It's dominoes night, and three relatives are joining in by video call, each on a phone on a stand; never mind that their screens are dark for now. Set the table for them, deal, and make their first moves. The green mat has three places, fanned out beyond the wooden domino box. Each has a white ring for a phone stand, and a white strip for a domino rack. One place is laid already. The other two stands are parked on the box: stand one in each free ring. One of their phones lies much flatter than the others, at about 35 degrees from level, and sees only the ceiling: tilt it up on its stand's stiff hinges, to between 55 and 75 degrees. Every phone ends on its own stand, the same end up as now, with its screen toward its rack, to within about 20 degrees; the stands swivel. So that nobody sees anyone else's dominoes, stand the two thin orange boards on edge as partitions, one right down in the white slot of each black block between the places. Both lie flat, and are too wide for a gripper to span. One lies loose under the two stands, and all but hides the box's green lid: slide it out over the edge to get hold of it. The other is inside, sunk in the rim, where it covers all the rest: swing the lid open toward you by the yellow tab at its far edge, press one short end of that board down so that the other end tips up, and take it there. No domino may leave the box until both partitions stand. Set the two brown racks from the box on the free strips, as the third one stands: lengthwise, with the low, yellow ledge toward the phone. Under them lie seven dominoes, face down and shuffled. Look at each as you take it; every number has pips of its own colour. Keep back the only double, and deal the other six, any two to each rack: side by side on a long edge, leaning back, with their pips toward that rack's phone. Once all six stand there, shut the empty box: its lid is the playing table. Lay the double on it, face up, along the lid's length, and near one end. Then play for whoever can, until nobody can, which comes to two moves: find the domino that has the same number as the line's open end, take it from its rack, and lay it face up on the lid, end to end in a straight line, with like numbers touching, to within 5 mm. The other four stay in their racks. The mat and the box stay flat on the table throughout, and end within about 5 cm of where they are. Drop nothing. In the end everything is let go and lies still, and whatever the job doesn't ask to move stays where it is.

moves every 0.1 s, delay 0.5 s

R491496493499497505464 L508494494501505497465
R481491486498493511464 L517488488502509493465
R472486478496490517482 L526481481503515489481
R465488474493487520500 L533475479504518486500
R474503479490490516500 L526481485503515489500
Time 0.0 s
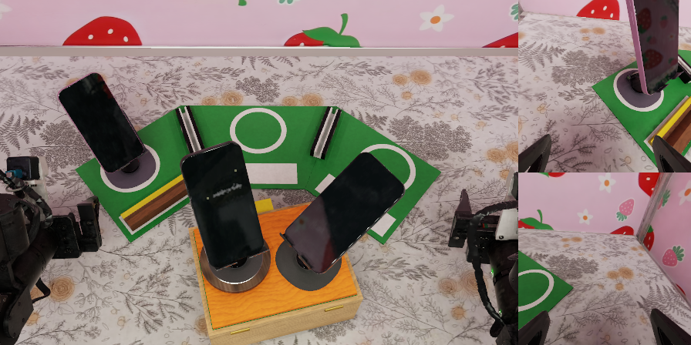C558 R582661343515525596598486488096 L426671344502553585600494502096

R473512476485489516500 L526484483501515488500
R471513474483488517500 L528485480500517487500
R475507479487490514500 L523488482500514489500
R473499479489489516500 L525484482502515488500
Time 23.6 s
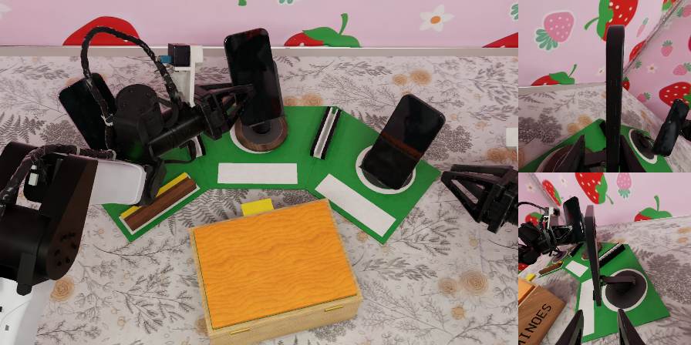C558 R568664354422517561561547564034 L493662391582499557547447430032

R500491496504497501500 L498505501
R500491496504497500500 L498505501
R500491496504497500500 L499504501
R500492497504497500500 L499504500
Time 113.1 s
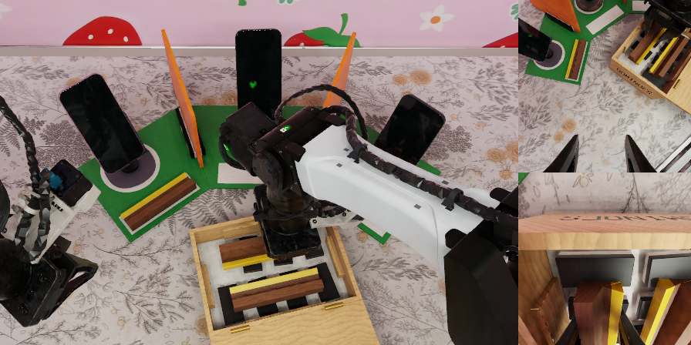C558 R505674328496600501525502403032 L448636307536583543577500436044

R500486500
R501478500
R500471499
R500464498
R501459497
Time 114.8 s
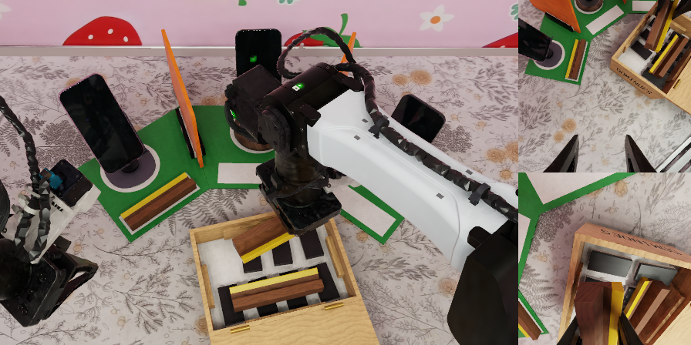C558 R510661332500600502556501417032 L449636307536583543576500435046

R506475507508479501490 L535515512500507504500
R506474508508480502490 L536512513501507503500
R506474508508480501490 L538512513501509503500
R506475509508479501490 L538512512500510504500
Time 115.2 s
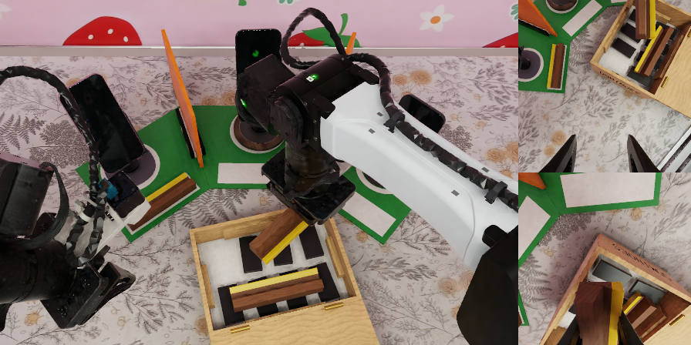C558 R513659334502600505576502435032 L462643307537587532564501423048

R505475509508480501490 L537512511500510504500
R504474510508480501490 L538514510500511504500
R504474511508480501490 L538515508500512504500
R503473511508480501490 L537515507500512505500
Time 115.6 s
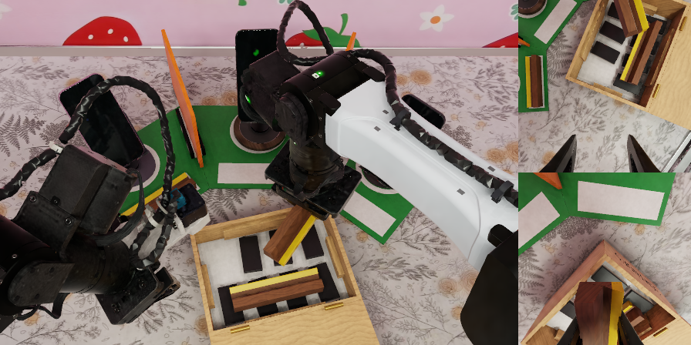C558 R516658336503600507587501450032 L474649309536590526554502416048

R503472512508480501490 L536518506500512505500
R503473512508479500490 L536520505499512505500
R504474511507481500490 L531520504499511504500
R505476511507478499490 L525524503499509504500
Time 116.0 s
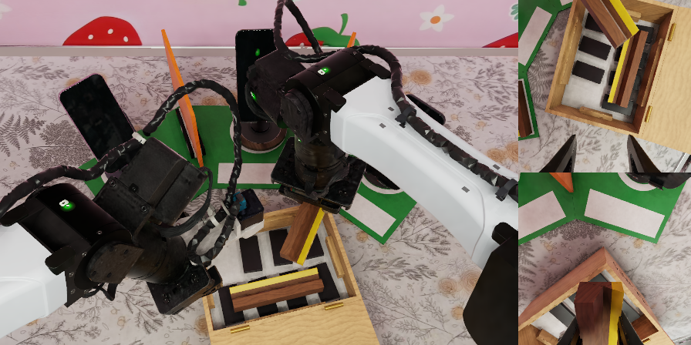C558 R517658337505599509594498465032 L485653311534592519543503410048

R505477513506476498490 L518527501500508503500
R506479515506474497490 L511520501500505502500
R506481516506472497490 L505512502
R507487516504472495490 L502505502
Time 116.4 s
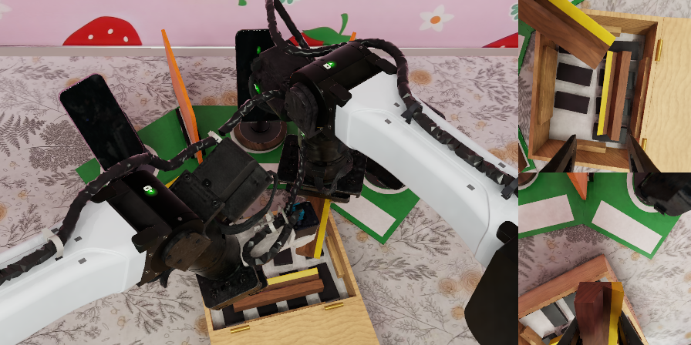C558 R519656340506599512598496483032 L498659312532594513531503405048

R507491517504471494490 L501503502
R506495520503471494490 L500504501
R506500521502471494490 L499504501
R506506523502472494490 L499504501
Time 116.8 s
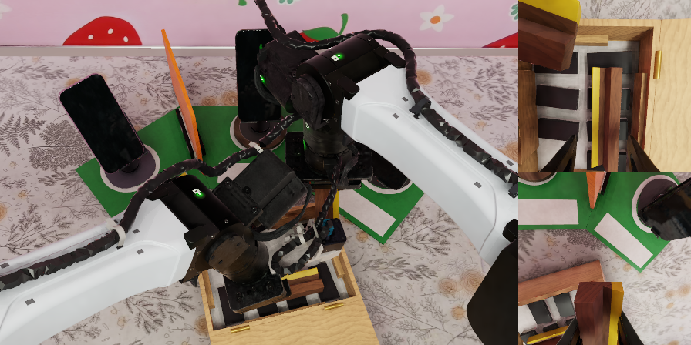C558 R521654343508599515599491506032 L502665312530595510524503403048

R507510524501472494490 L499504500
R508517525501471495490 L498504500
R508526525500471495490 L498503499
R507532522500475496490 L499501499
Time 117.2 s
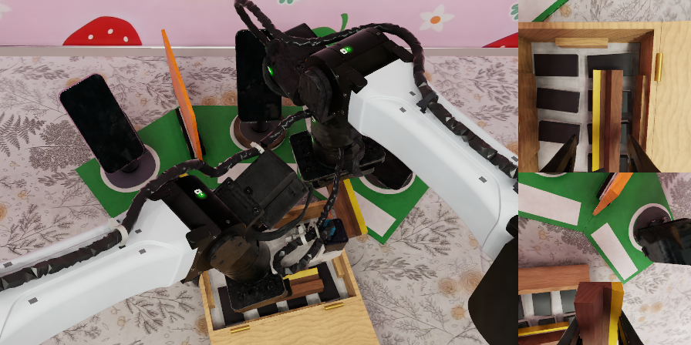C558 R525655347512598516592483535032 L502665312531594511524504403048

R504533520501479497490 L499501499
R500528517502484499490 L499501499
R498521516503487501490
R497510515504491502490
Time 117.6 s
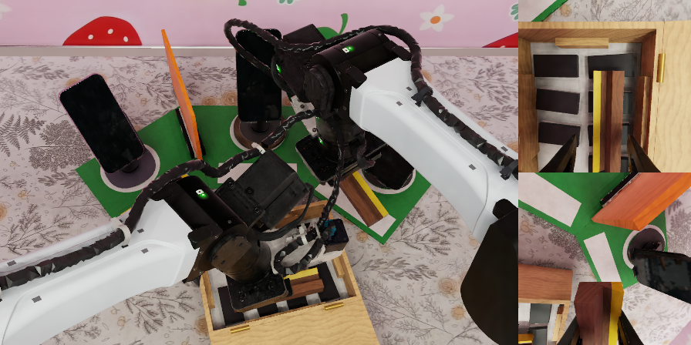C558 R529661352515597517580478555032 L502665312530595511524504403048

R497508512504494502490
R497508510504495502490 L499501499
R497509507503496502490
R497509507502497502490
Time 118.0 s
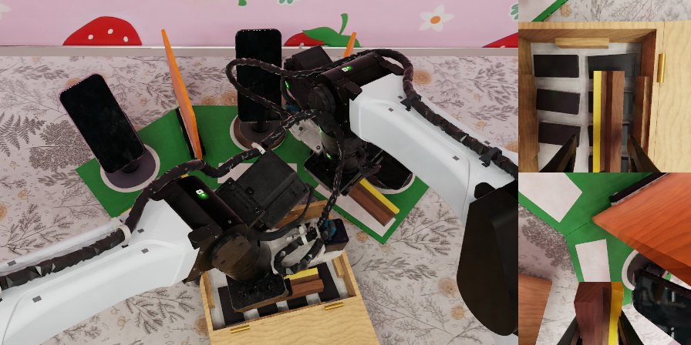C558 R532672355517597516569477569032 L502665312530595511524504403048

R497508507503498503490
R497508507503498503490
R498507506503498503490
R497504507503498503490
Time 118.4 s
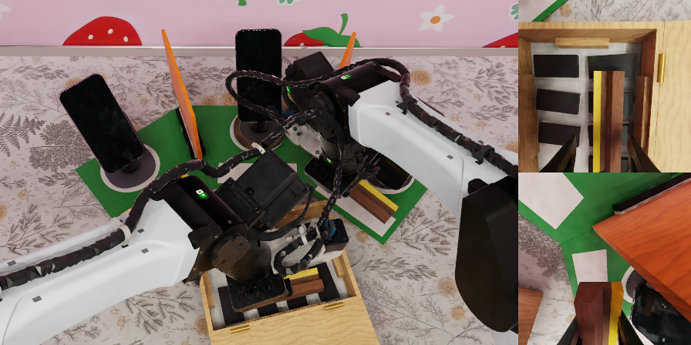C558 R532676356517597517565476572032 L502665312530595511524504403048

R497502507503498503490
R497500506502499503490
R497499505502499503490
R497499505502499502490
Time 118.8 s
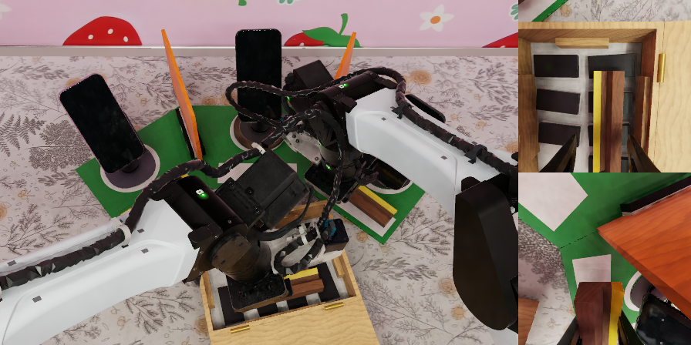C558 R532679356517597517564476573032 L502665312530595511524504403048

R497498504502499503490
R497498504502499503490
R497498504
R498497503
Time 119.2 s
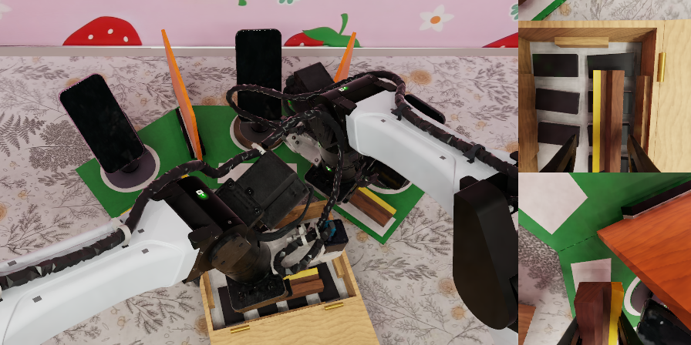C558 R532680357517597518563475573032 L502666312530595511524504403048

R497497501
R497497500
R498497499
R498496499
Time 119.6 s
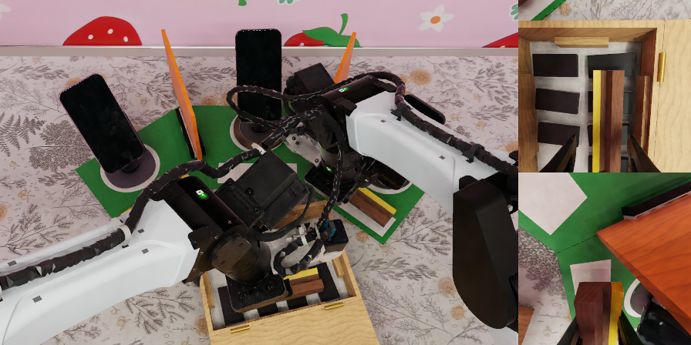C558 R532680358516597519563475574032 L502666312530595511524504403048

R499496499
R499496500
R500496500
R500496500
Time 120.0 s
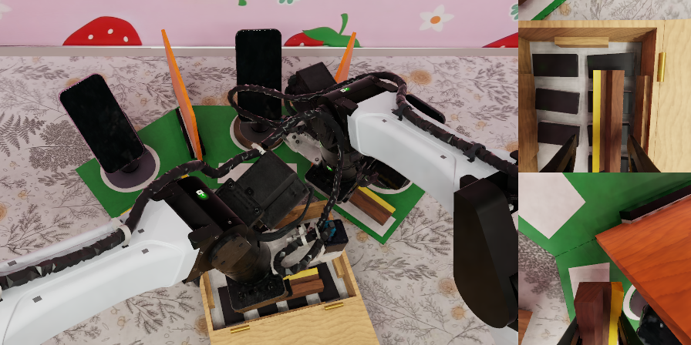C558 R532680358515597519563476574032 L502666312530595511524504403048

R500496500
R500496501
R499496501
R499496501
R499496501
R500497501
R500498501
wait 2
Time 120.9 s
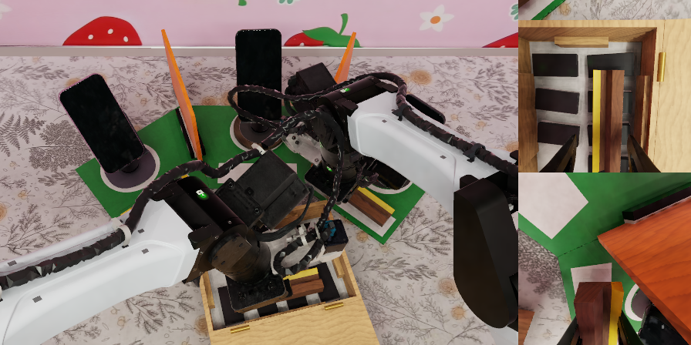C558 R532680358514597519563476574032 L502666312530595511524504403048

hold
R496504504499500499490 L499506499499500501500
R493507506498500498490 L499511498498500502500
R492510509 L499514497497500503500
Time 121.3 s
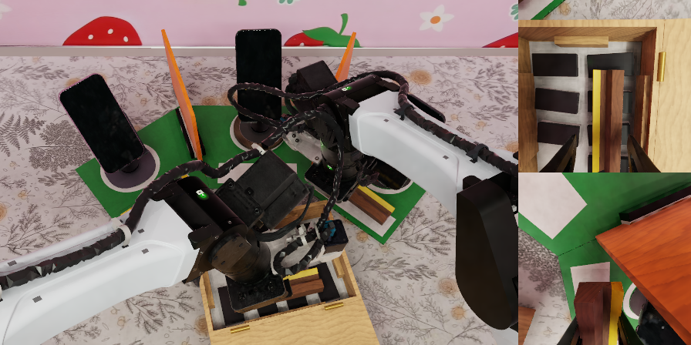C558 R531678359514597520563476573032 L502666312530595510524503403048

R495517505496501497490 L500511498498500503500
R500526497493501496490 L500509498498500502500
R501528494493501495490 L500508498
R501526495494501496490 L500509499498500502500
R500524496495501496490 L500510499498500502500
R499523497495501497490 L501510500498500502500
R499521497495501497490 L501506500
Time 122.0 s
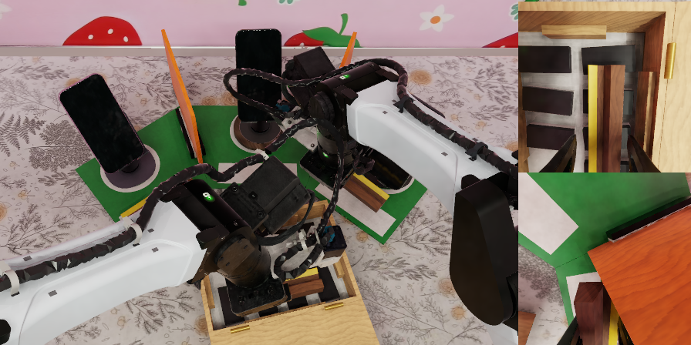C558 R529677362513597522563475573032 L502669311527596508524502403048

R499520497496501497490 L502502501
R500518496496501497490 L502500501
R500517497496501497490 L502500501
R500517496496501497490 L502500501
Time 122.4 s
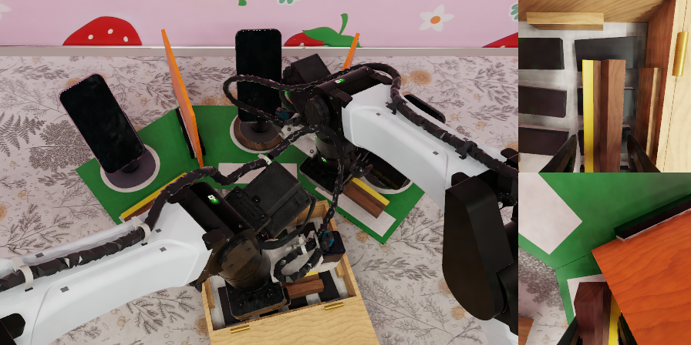C558 R530680361515597519563476574032 L501673311524597506524500403048

R500518497496501497490 L502500501
R500516496497501497490 L502500501
R501510497 L502499501
L502499501
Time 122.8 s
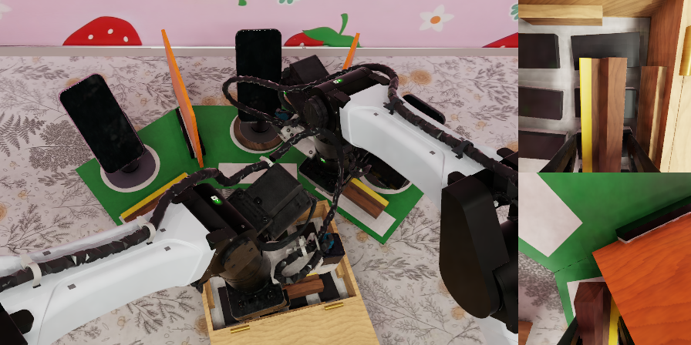C558 R530681361515597519563476574032 L501673311524597506524500403048

L502499501
L502499501
L502499501
L502499501
